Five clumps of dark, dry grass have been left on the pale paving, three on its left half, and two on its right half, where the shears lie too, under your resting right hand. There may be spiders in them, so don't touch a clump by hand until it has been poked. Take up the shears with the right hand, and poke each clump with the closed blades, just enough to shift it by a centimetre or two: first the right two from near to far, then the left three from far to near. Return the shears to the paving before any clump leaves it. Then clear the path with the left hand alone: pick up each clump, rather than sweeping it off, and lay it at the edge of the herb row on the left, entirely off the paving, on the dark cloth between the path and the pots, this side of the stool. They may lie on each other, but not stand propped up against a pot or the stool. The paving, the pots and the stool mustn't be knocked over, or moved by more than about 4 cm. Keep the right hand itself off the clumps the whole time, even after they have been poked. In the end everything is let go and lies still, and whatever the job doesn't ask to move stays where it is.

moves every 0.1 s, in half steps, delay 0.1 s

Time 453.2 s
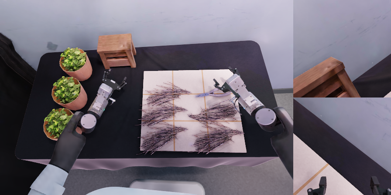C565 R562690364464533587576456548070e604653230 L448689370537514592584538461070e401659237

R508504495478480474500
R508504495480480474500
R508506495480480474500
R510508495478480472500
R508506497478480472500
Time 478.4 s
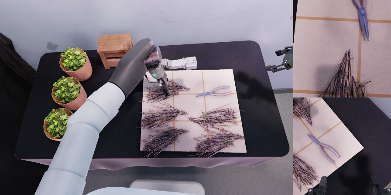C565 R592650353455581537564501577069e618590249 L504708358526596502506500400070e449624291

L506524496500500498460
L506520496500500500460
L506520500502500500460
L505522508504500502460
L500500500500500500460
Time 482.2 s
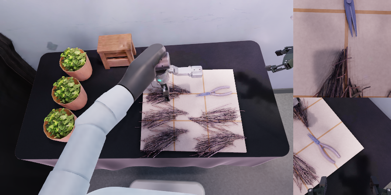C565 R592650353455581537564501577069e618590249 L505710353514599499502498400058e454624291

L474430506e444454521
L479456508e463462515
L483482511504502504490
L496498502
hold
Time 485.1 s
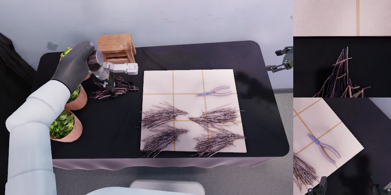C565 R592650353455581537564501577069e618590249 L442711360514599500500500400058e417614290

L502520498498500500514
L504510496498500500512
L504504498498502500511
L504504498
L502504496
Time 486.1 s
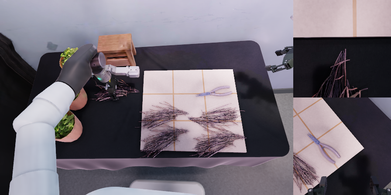C565 R592650353455581537564501577069e618590249 L443712359514599498499498400069e418615290

L518422504
L516450505
L506478505e498478502
L500496502e500488502
L498496502
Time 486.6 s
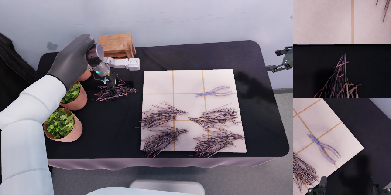C565 R592650353455581537564501577069e618590249 L445701360514599498500499400069e415608290

L502496502
L502496502
L500498502
hold
hold
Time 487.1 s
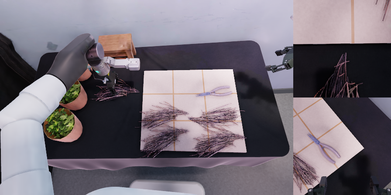C565 R592650353455581537564501577069e618590249 L445701360514599499499499400069e415607291

hold
L514500501502498498500e498498500
L554502500505494494500e504498502
L602504494507492487500e510498505
L639504478505492486500e519498506
L657504457503490488500e525498510
L659504433501488492500e525498510
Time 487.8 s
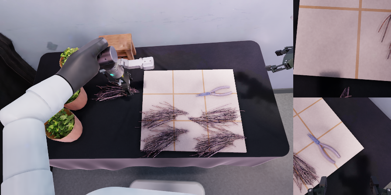C565 R592650353455581537564501577069e618590249 L466702358522597505508504400069e417607291

L643506408498490498500e527496508
L617506390492496505500e527496508
L587504384491500511500e527496508
L559502393493502513500e521498506
L537498411495504512500e514498505
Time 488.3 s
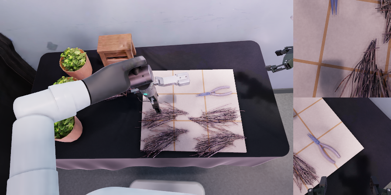C565 R592650353455581537564501577069e618590249 L494703335518598503516500401069e423606293

L519498442497504508500e508498503
L508498477e504498502
L502498496
hold
hold
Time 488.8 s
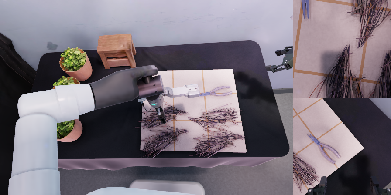C565 R592650353455581537564501577069e618590249 L498703325514599501515499401069e425606294

hold
L502524498
L502546498
L502552496
L500542496
L500522498500500498460e508500501
L500510498500500498460e504492502
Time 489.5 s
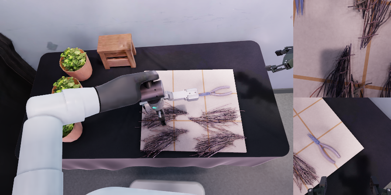C565 R592650353455581537564501577069e618590249 L498711325514599501515499401064e427610294

L498500504502500500460
L502500502500500500460
L502500500500500500460
L502500500500500500460
L500476500
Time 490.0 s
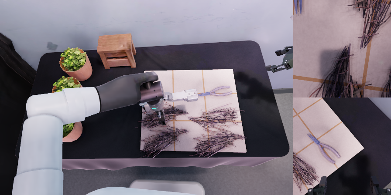C565 R592650353455581537564501577069e618590249 L498712325514599501515499401058e428609294

L500452500
L488436505
L476432506
L482456505e484456497
L494482504e498474500
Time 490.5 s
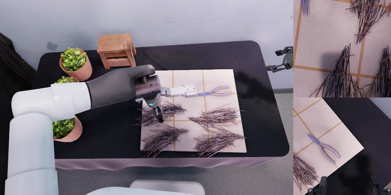C565 R592650353455581537564501577069e618590249 L496701325514599501515499401058e424602294

L496500502
hold
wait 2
L491502511e496498498
L463506537504502496490e477496494
L421512565507502493490e453494486
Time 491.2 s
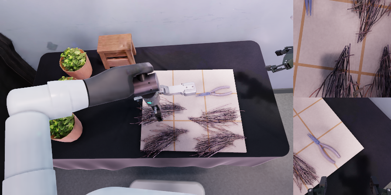C565 R592650353455581537564501577069e618590249 L494700327515599502513499401058e422599293

L372516579507502493490e434492477
L337518570504506498490e427490470
L314518552500510504490e427492466
L313518524495514508490e435494465
L338514503493512509490e447496470
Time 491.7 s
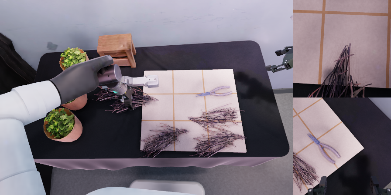C565 R592650353455581537564501577069e618590249 L460704341518598503504502400058e408597288

L391508497495506506490e466496479
L452502498e485498489
L488500499
hold
hold
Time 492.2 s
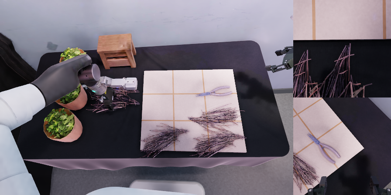C565 R592650353455581537564501577069e618590249 L442705341514599499499499400058e402597284

hold
L498526500
L500554500
L502556496
L501540494
L502520498500500500514
L502508498500500500512
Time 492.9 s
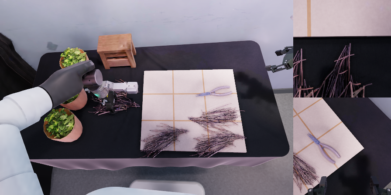C565 R592650353455581537564501577069e618590249 L442714341514599499499499400058e404602285

L502502500500500500510
hold
hold
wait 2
L500474500
L500448500
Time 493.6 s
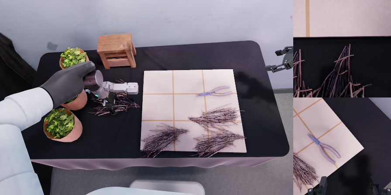C565 R592650353455581537564501577069e618590249 L442714341514599499499499400068e404602285

L508428505
L518422504
L516450503e489482491
L506480503e492498495
hold
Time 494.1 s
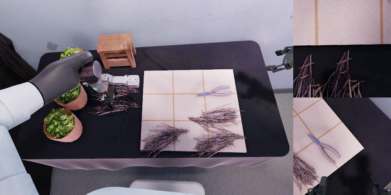C565 R592650353455581537564501577069e618590249 L445701341514599500499500400068e401595284

hold
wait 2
L504500498e500500500
L522504498502498496500e500502500
L548506496505496490500e502506502
L569510490507494485500e502508502
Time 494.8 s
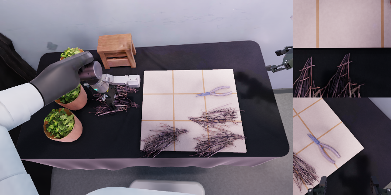C565 R592650353455581537564501577069e618590249 L447701341516599501501501400068e401596283

L587510485507492483500e504512504
L597510480506490481500e506514505
L606508471504488480500e508516505
L603506463502486482500e508518505
L603504455503486484500e508520505
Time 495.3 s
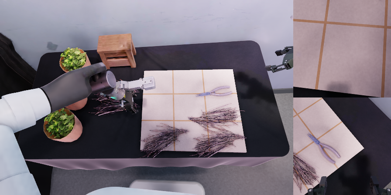C565 R592650353455581537564501577069e618590249 L470703337531594509512506401068e402599284

L596502446501484486500e508520505
L585502437497484488500e508520505
L574502430497486492500e508520505
L562502425496488496500e508520505
L551500419494490499500e508520503
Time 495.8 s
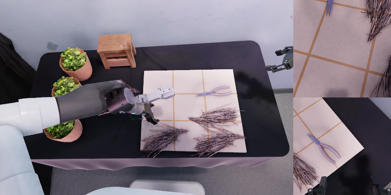C565 R592650353455581537564501577069e618590249 L491704324538591515529504404068e404604285

L540498422494492502500e508520503
L530498423494494504500e508520503
L524496428494496504500e508518501
L517496436494498504500e506514501
L512496449496500504500e506510501
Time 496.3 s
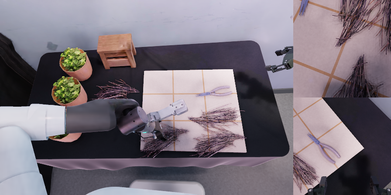C565 R592650353455581537564501577069e618590249 L498703307535593514536501407068e405608286

L507496461496502504500e504508502
L504498476e502506500
L503498492e500502500
hold
hold
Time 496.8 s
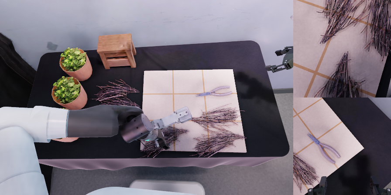C565 R592650353455581537564501577069e618590249 L499703299532594511536499407068e406610286

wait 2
L502524498
L502546498
L498552494
L498542496
L500522498500500500460
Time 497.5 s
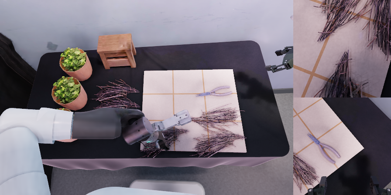C565 R592650353455581537564501577069e618590249 L499710299532594512535500406068e408613286

L500510498500500500460
L500502500500500500460
L500502500500500500460
L500502500500500500460
L500504500500500500460
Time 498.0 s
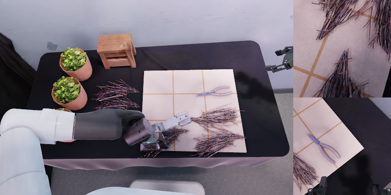C565 R592650353455581537564501577069e618590249 L499711299532594512535500406050e408614286

L500480500
L500456500
L488434503
L477428508
L481454510
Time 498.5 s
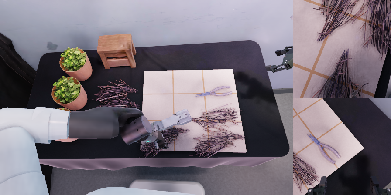C565 R592650353455581537564501577069e618590249 L498703298532594511535499406050e406611286

L493482509
L498496502
hold
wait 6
L498502504e500500500
L495504516502498498490e496496498
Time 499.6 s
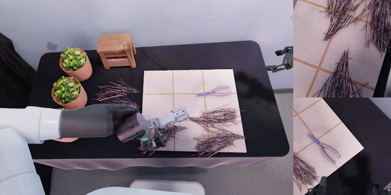C565 R592650353455581537564501577069e618590249 L496699299532594512535499406050e403607284

L489506533504496496490e492490495
L478510548503496494490e485484493
L469512559505498492490e481478490
L457512568507500491490e479474488
L448510571507504493490e477474486
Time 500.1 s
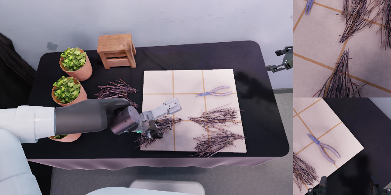C565 R592650353455581537564501577069e618590249 L493700309538591515536500407050e400604283

L436508570508508495490e476474482
L423508563508512497490e474472480
L410510552506516500490e474472478
L399510539502520504490e474474478
L390510525499522508490e476476476
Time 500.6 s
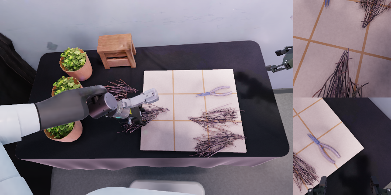C565 R592650353455581537564501577069e618590249 L476702323544589515524504403050e394598278

L387510511497522510490e478478478
L388510501497520512490e480480478
L393510493495518512490e482484479
L407506490493516513490e487488483
L427504490493512511490e489492487
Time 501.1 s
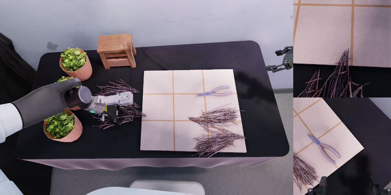C565 R592650353455581537564501577069e618590249 L450705323538593503503502400050e389593273

L455502494497506506490e493494493
L480502498e498496496
L494502499
hold
hold
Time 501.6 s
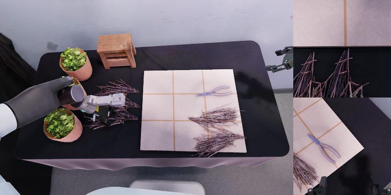C565 R592650353455581537564501577069e618590249 L442705322534594500500500400050e388593272

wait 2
L500528498
L500556498
L500556494
L501540494e496544496
L502518498500500500514e489534491
L502508498498498498512
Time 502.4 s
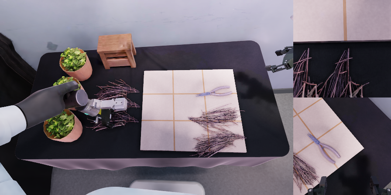C565 R592650353455581537564501577069e618590249 L442714322533594500498500400050e389598274

L502504498498498498510
L500504498
hold
hold
hold
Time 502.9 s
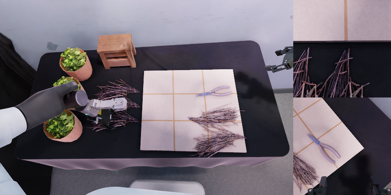C565 R592650353455581537564501577069e618590249 L442714322534594499500499400061e388599273

L502474500
L500448500
L510426503502500500509
L520422504502500500509e480482474
L518450504502502500506e487496483
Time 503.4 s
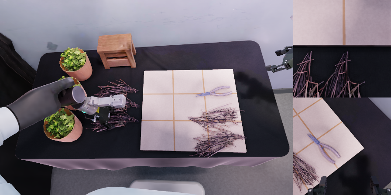C565 R592650353455581537564501577069e618590249 L443705321534594498500498400065e386596270

L508480505
hold
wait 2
L508500503502498500500e502502504
L532500517504496498500e513502517
L567500535506496496500e531506536
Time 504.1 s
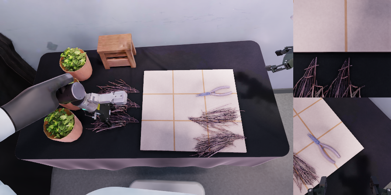C565 R592650353455581537564501577069e618590249 L446700323534594501501500400068e386596269

L602502548510494495500e549510554
L633504549511492493500e563514563
L658506541509492491500e580520568
L677508527507492491500e596528570
L693512506505490494500e608534567
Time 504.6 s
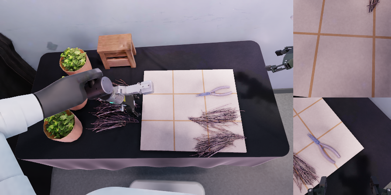C565 R592650353455581537564501577069e618590249 L475701334539591512510508401068e400599282

L701514481503490494500e619540558
L705512451500494494500e626544548
L696512425494496497500e631544533
L685508404492498499500e630544519
L667504388492500501500e625542508
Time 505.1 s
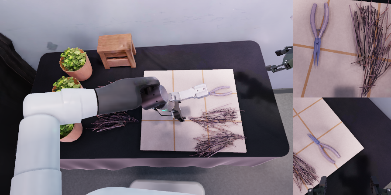C565 R592650353455581537564501577069e618590249 L523704326541590515520508402068e429609294

L646498379490502503500e614538497
L621494382490506503500e599532490
L596492396492506503500e581526485
L567492418492504503500e559518487
L542494448496504500500e535510491
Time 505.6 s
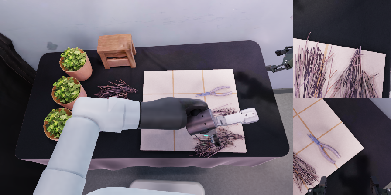C565 R592650353455581537564501577069e618590249 L553703299539592508518501402068e453616293

L516496481e514504497
L504500496
hold
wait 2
L502522500
L502546500
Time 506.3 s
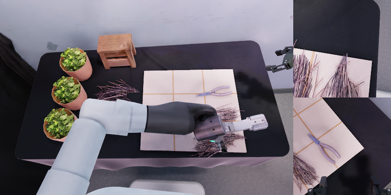C565 R592650353455581537564501577069e618590249 L556703295539592507517500401068e457618292

L498550498
L498540496
L500522498498498500460e501522492
L500510498498500500460e500516494
L500502500500500500460
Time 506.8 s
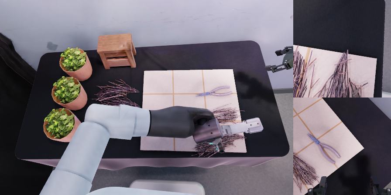C565 R592650353455581537564501577069e618590249 L556711295539592507517500401055e458622290

L500502500500500500460
L500502498500500500460
L500502500500500500460
L500478500
L500454500
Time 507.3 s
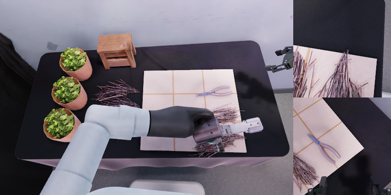C565 R592650353455581537564501577069e618590249 L556711295539592506517500401050e458623290

L488434503
L477428508
L483454507
L497480506
hold
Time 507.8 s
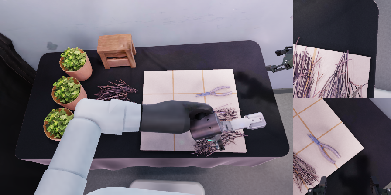C565 R592650353455581537564501577069e618590249 L553699295539592506517499401050e453618293

L500498504
L500498502
L500498502
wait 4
L493500509e494498500
L474506530504498500490e478494504
L445514561508496499490e454486508
L415520585510494501490e431478510
L384520604512494501490e410470507
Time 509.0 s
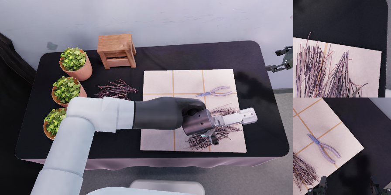C565 R592650353455581537564501577069e618590249 L549700300540591509518502402050e449617294

L358518608512496501490e392462501
L332516602512498503490e379456492
L313510588510500503490e372452479
L301506565506504505490e366450463
L294504537502506506490e369452447
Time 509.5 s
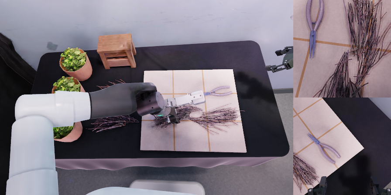C565 R592650353455581537564501577069e618590249 L509704326539590519517513402050e419606291

L298502505498506504490e374456432
L305502476494508504490e381462420
L325502448490510503490e394470412
L348502430488508501490e408478407
L371504418488508499490e424486410
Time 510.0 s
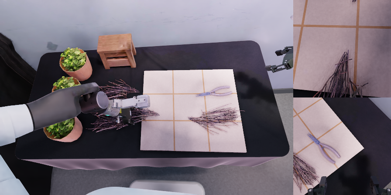C565 R592650353455581537564501577069e618590249 L463704322538592511507509401050e390597274

L397504418488508499490e439492417
L423502424488508499490e456498429
L449500440490506499490e469500446
L471502464494502499490e483500467
L489502485e493500487
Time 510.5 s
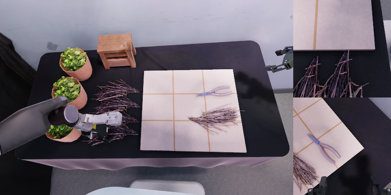C565 R592650353455581537564501577069e618590249 L442705304538592500500500400050e378595257

L498500494
hold
hold
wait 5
L500528500
L500554500
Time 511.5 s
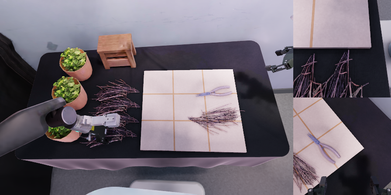C565 R592650353455581537564501577069e618590249 L441705304539592500500500400050e377596256

L500556494
L500540494e502534504
L500520498500500500514e496528494
L500508498500498498512
L500504498500500500510
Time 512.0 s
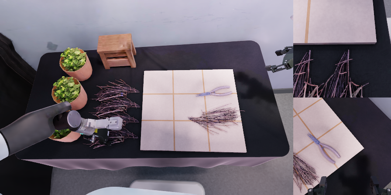C565 R592650353455581537564501577069e618590249 L441714304539592500499500400051e378601259

hold
hold
hold
hold
L500476500
L500448500
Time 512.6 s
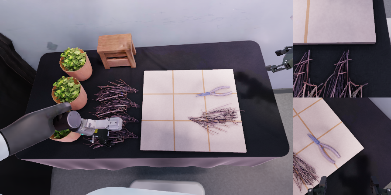C565 R592650353455581537564501577069e618590249 L441714303539592499499499400061e378600258

L506430505502500498509
L513428507502500498509
L515430507502500500506
L517430507e488496471
L510456505e492502481
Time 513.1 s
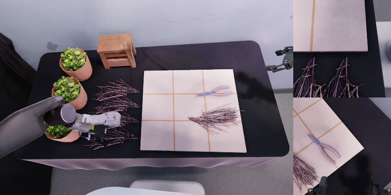C565 R592650353455581537564501577069e618590249 L443699303538592498499499400068e375597252

L506484503
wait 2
L502500504e500500502
L507502515e507500515
L513506531502500504500e515498535
L522510548502500506500e527498554
